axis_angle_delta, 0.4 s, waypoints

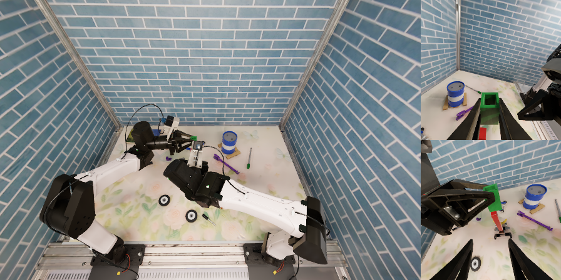R 280 10 270, 86 16 -49, 3 -97 -26, 58. L 361 9 302, 10 -100 1, -97 -9 23, 26. Camera -53 -58 801, 64 -1 -77, -1 -100 1

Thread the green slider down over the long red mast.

right position: 0.1 0.1 0.0; rotation: -0.80 -0.59 0.06 0.2; gripper: 5.8
left position: 0.2 0.9 -1.9; rotation: 0.08 -0.98 -0.17 12.1; gripper: 0.0
